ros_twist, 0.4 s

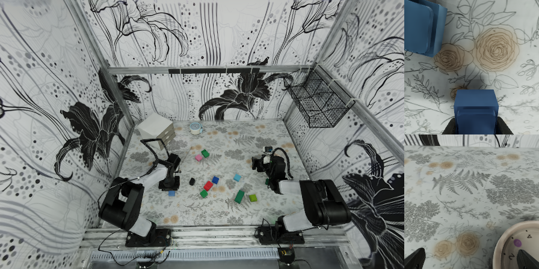R 372 -289 80, 88 7 -48, 6 -100 -3, 91. L 220 220 33, -1 0 -100, 1 -100 0, 31. Camera -119 54 906, 64 0 -77, -2 -100 -1

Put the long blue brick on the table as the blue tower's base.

right_twist: {linear: {x: 0.000, y: 0.000, z: 0.000}, angular: {x: 0.00, y: 0.00, z: 0.00}}
right_gripper: {position: 0.091}
left_twist: {linear: {x: -0.002, y: -0.001, z: -0.021}, angular: {x: 0.00, y: -0.01, z: 0.01}}
left_gripper: {position: 0.000}
